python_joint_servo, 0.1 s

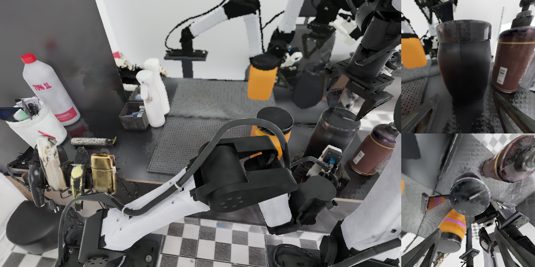R joints -10 104 105 -90 0 49, 327 -283 209, 1 1 -100, -85 -53 -2, 91. L joints -73 150 77 71 -45 2, 283 -281 48, 89 -46 -1, -46 -88 -4, 91. Camera -105 -2 539, 69 10 -72, 10 -99 -4
right.servo_j([-0.169, 1.818, 1.830, -1.579, -0.005, 0.853])
right.gripper.move(0.091)
left.servo_j([-1.275, 2.615, 1.347, 1.239, -0.788, 0.028])
left.gripper.move(0.091)

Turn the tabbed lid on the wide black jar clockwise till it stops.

right.servo_j([-0.157, 1.842, 1.868, -1.610, 0.011, 0.850])
right.gripper.move(0.092)
left.servo_j([-1.281, 2.598, 1.332, 1.256, -0.792, 0.019])
left.gripper.move(0.092)
